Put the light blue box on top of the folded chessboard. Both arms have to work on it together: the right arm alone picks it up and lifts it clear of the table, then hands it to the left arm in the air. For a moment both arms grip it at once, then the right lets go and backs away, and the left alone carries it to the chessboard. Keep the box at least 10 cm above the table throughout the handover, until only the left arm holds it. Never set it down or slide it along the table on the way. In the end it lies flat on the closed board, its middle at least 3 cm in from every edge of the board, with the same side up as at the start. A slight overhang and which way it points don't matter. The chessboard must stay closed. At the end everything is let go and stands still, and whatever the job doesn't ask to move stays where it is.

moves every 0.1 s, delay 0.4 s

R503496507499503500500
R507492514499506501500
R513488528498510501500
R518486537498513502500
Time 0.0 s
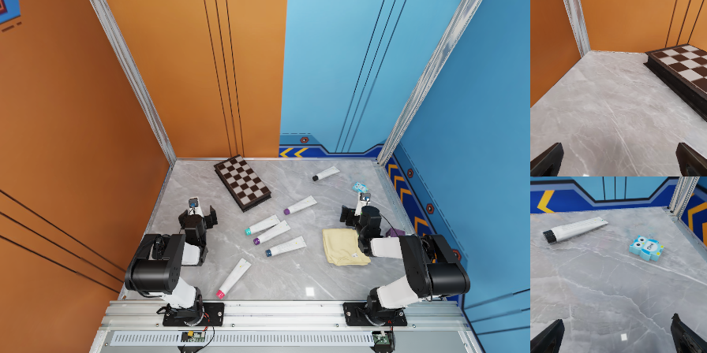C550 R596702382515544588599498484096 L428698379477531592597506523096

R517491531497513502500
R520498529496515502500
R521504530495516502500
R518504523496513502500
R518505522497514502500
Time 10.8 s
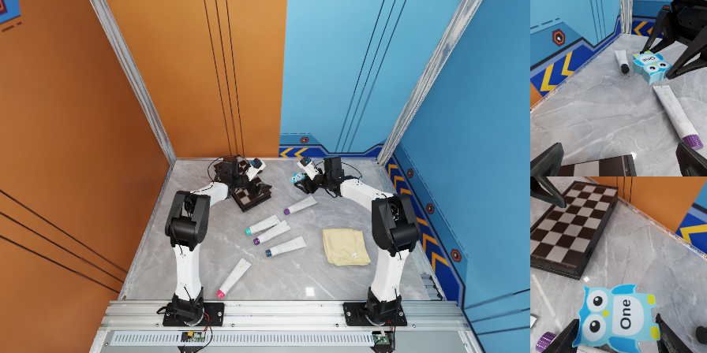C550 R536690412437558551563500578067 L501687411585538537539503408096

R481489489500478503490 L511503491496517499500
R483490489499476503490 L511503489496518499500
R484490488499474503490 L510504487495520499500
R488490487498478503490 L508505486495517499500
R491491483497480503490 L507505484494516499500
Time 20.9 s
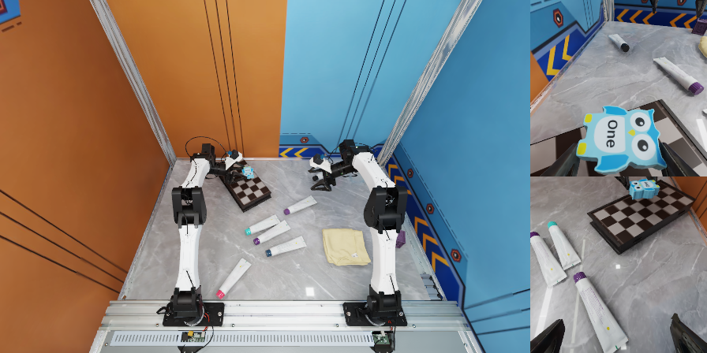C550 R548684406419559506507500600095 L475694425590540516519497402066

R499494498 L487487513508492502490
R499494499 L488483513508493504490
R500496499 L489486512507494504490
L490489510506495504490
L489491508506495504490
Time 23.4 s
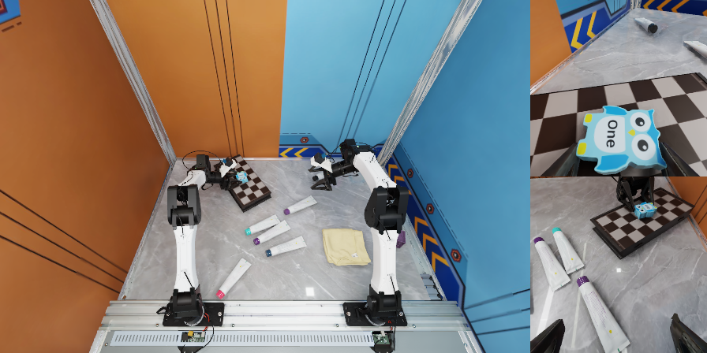C550 R548682406417556505507501600095 L467707429586541531534498406066

L503497500
L503497500
L502497500
L501497500
L501497500
L501497500
L501497500
L501497500
L501498500
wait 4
L500501500
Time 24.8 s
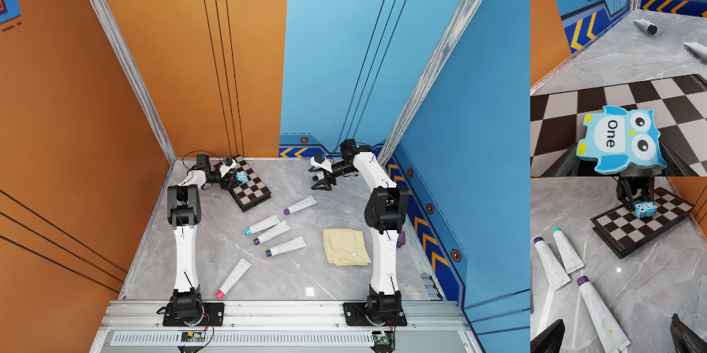C550 R548682406418556505507501600095 L467707429586540531534498406066

L500502500
L499504500
L499506500
L500506499499500500517
L500506499499500500517
L500506499499500500516
L500507499
L500507499
L500507499
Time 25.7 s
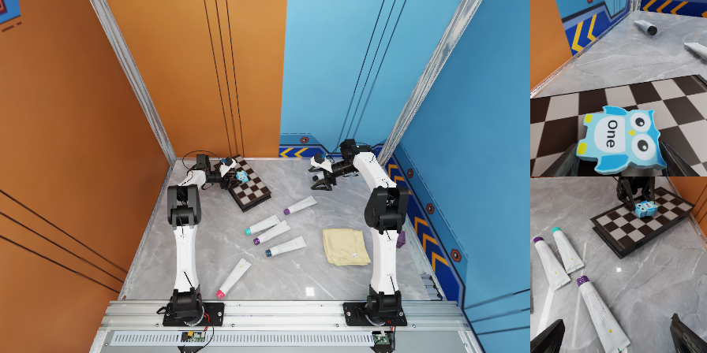C550 R548682406418556505507501600095 L467706430587539531534499406074

L499507499
L497497498498500501514
L495487497498500501514
L488471494498500501507
L481453494
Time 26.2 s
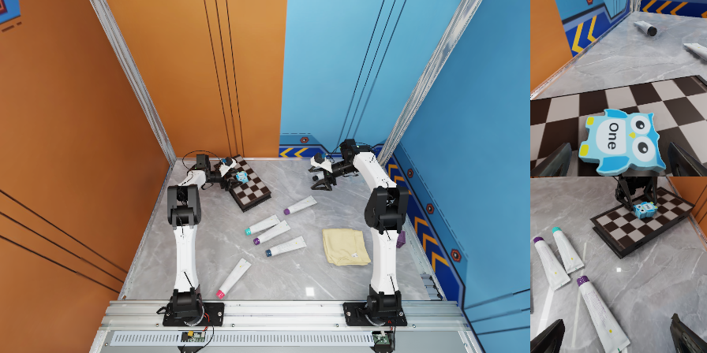C550 R548682406418556505507501600095 L467706430587539531534499406082

L478448495
L477452495503500500500
L486470495
L494487494
L498496495
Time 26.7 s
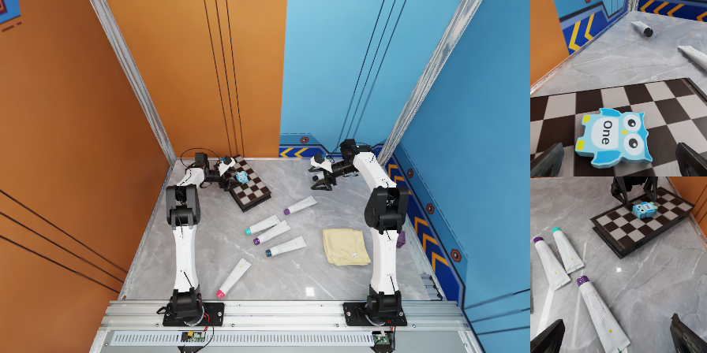C550 R548682406418556505507501600095 L465702428587541529534495406096

L499496497
L499495498
L499495499
L498494500
L498495501
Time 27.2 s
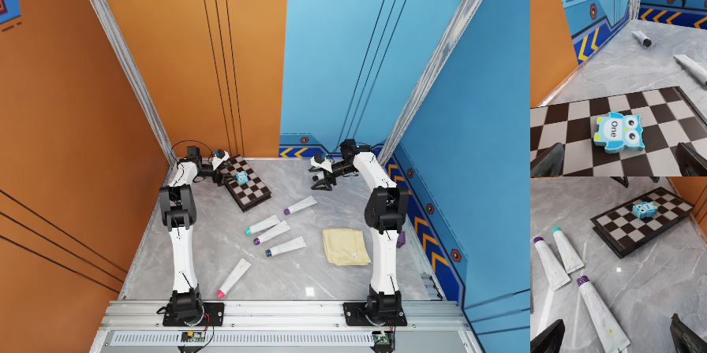C550 R548682406418556505507501600095 L461693427587540530534497406096

L498496501
L498499501
hold
hold
hold
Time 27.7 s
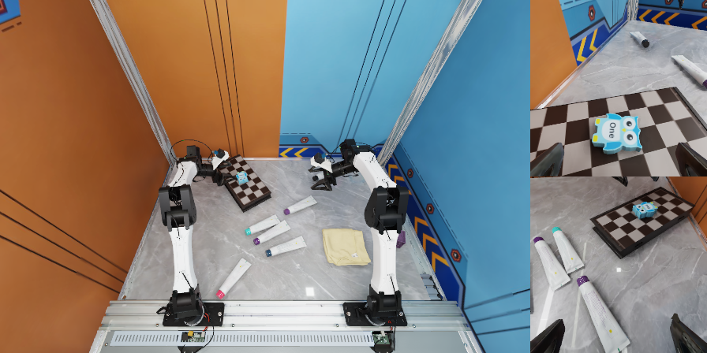C550 R548682406418556505507501600095 L461692427587540529533497406096

hold
hold
hold
hold
hold
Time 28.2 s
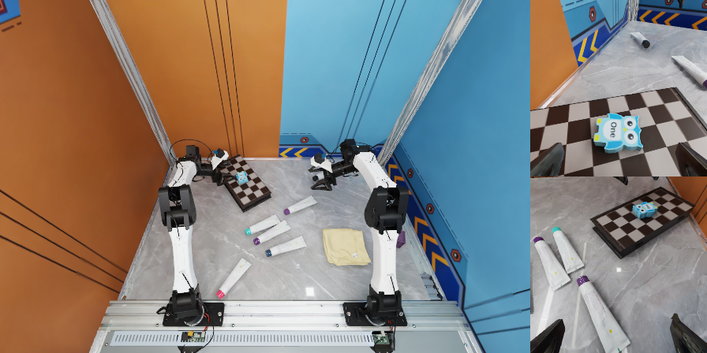C550 R548682406418556505507501600095 L460691427587540530533497406096

hold
hold
hold
hold
hold
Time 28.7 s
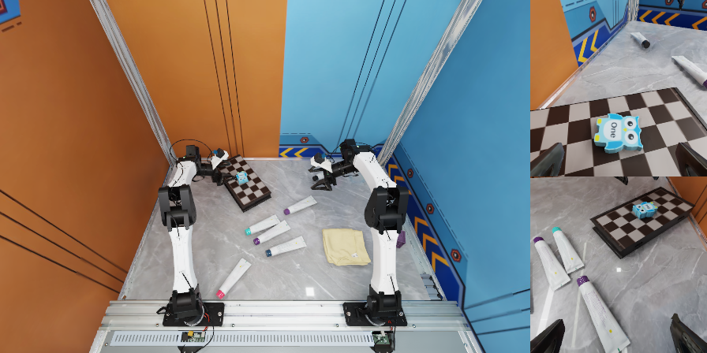C550 R548682406418556505507501600095 L460691427587540530533498406096

hold
hold
hold
hold
hold
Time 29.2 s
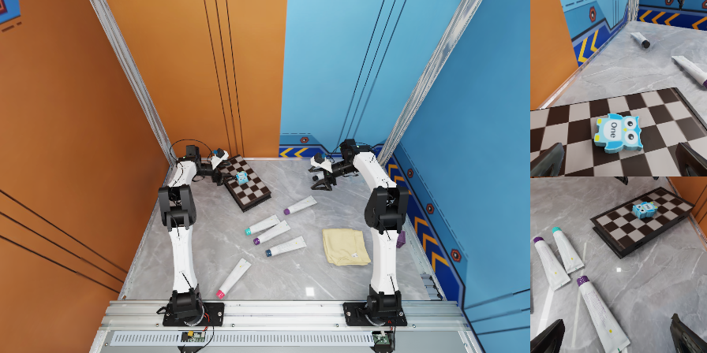C550 R548682406418556505507501600095 L460691427587540530533498406096

done
